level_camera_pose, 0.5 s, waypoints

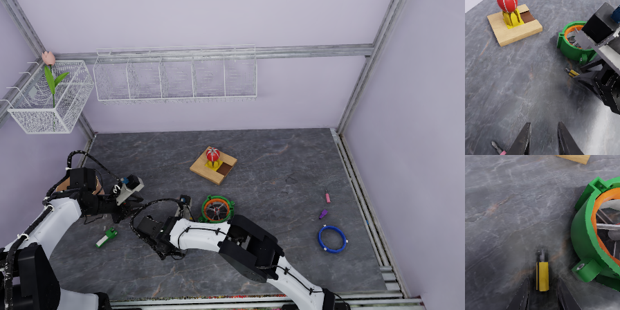R -160 866 395, 11 74 66, 99 0 -17, 29. L -301 763 416, 65 66 38, 50 1 -86, 29. Camera 888, 0 78 63, 100 1 0
R460717349511574566599500483029 L425691354565566538550501414029

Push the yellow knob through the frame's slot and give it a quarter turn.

R460718349510576565599500484029 L425691354564566538551501414029
